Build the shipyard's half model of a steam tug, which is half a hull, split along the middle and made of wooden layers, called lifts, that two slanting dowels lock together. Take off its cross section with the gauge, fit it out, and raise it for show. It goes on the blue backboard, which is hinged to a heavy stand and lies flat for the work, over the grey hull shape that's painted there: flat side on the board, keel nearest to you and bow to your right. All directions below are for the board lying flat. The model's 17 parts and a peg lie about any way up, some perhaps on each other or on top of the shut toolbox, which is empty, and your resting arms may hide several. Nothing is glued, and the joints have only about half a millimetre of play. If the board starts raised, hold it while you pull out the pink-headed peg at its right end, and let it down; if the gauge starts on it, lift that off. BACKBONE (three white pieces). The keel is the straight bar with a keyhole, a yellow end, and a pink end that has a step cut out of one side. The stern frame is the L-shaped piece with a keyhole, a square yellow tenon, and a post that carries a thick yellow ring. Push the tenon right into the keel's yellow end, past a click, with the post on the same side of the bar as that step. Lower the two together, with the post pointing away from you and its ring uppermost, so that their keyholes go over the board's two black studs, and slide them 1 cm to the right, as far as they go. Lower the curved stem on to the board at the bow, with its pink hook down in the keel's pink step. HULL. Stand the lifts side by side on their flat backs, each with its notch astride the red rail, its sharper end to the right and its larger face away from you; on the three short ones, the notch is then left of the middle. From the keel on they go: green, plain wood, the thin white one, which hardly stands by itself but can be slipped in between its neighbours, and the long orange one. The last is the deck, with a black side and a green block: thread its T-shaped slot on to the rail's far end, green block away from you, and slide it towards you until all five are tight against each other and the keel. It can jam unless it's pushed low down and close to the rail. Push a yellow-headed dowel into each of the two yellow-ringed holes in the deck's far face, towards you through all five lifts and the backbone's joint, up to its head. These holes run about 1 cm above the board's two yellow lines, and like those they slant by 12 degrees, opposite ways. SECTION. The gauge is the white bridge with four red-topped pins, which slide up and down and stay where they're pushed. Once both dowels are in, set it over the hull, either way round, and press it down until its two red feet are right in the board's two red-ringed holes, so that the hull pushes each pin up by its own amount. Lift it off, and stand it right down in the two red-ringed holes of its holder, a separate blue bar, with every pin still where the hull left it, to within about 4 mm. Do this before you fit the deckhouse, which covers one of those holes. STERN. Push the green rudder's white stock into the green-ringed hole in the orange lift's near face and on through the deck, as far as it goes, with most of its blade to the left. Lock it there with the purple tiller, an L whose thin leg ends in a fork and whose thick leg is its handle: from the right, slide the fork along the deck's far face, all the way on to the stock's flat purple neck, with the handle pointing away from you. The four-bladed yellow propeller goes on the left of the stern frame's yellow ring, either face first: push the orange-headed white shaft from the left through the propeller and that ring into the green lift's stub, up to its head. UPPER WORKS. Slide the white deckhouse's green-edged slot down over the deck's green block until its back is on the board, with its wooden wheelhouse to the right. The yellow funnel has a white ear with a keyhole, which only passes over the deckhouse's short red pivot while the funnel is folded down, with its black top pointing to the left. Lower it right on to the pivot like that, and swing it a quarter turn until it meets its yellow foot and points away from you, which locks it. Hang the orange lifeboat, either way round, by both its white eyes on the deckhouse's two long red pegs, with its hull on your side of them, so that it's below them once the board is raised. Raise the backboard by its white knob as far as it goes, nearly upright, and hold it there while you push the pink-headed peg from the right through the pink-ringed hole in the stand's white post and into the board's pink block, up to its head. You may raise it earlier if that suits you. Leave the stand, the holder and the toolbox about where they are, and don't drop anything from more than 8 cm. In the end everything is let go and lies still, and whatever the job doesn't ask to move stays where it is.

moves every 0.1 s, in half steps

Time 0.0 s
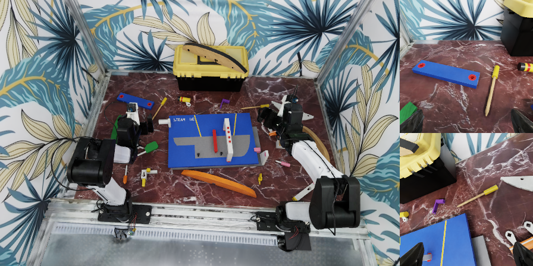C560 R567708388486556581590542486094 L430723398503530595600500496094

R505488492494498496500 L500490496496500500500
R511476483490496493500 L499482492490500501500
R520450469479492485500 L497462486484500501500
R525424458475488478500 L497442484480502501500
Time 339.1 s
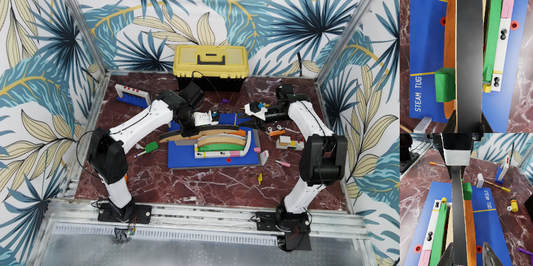C560 R535699371409542507500485599029 L494706368531594515514511402020

R556486464452560497500 L553416579523484480490
R553486477449570493500 L558408598540494467490
R558492494445578494500 L564402616553506458490
R562502502441582492500 L575390633565512454490
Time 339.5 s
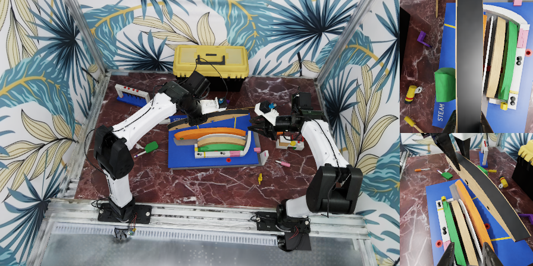C560 R543694365416548528533503594029 L502697379541587528517523404020

R569510506439586492500 L569448630546514469490
R570510501439588492500 L561512612521516487490
R572512497439590492500 L541580570493514508490
R576514495439590492500 L516624531471510522490
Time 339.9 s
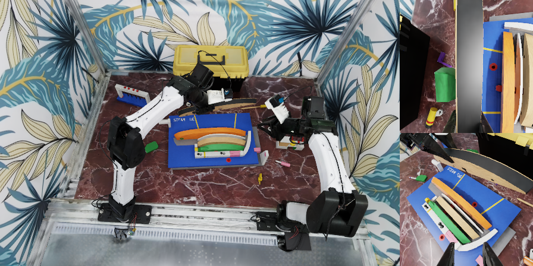C560 R553692365435560547569521570029 L510703392545584529510528405020

R578518491437590492500 L494622496464506526490
R580514491437590490500 L483604483462504527490
R575506489445584490500 L481574483467502520490
R571504485449580489500 L481556487471500516490
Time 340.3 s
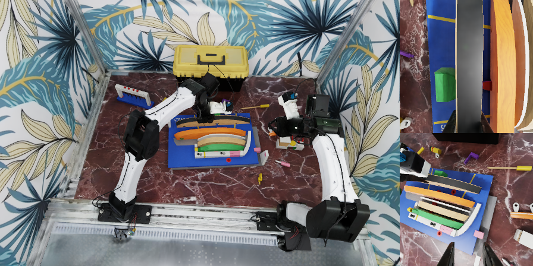C560 R564692364459575552591530529029 L508723389532594510503509400020

R561510484455568491500 L483536489479498511490
R551512485461556490500 L486522493484498507490
R535516490470540494500 L492506499492498503490
R526516492476528494500 L496496504
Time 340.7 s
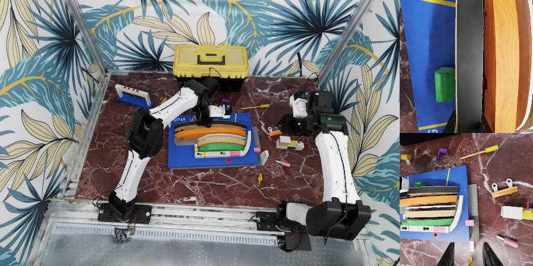C560 R571691363475583550596529499029 L507728388527596503503502400020

R514512495482516495500 L498494504
R508508499488508497500 L498496504
R502506502492504497500 L496496504
R500508502492502499500 L498496504
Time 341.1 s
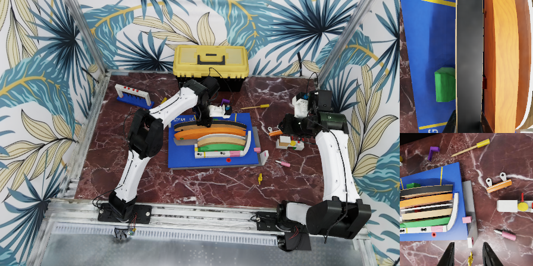C560 R572692362478585548595529492029 L506728388527596503503502400020

R500506502494500498500 L498496504
R498506504494498498500 L498498504
R498506504
hold
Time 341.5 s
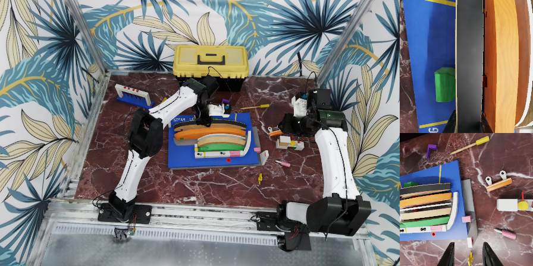C560 R572693362479587545596528491029 L506727388527596502503501400020

hold
hold
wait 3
L500502504500498500490
L499506508500496498490
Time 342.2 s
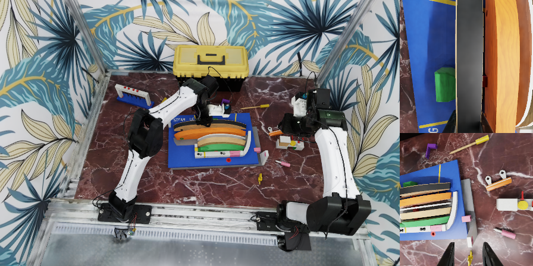C560 R572693362479587545596528491029 L506727388527596502503501400020

L498506506
L498504506
L500504504
hold
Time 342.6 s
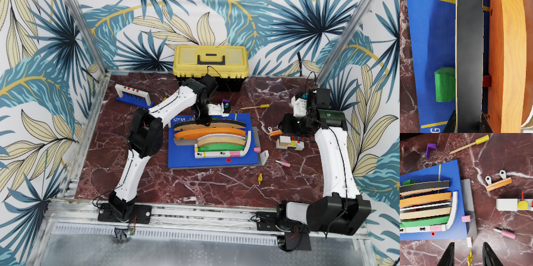C560 R572693362479587545596528491029 L506728389528596502504501400020

L500504498
L500504498
L500504498
hold
hold
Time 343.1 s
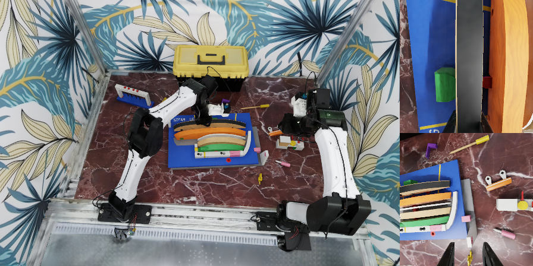C560 R572693362479587545596528492029 L506728389528596502505501400020

L500502498
L500506498
L502506496
L504502494
